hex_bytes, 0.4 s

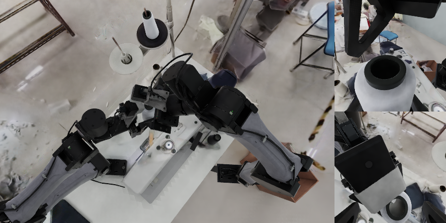R -61 515 145, -72 68 11, 14 -1 99, 92. L -67 578 151, 86 27 43, 46 -3 -89, 52. Camera 890, -2 97 25, 100 2 0

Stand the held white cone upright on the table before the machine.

8527FF8518008008000007F08108067F37F68119B1
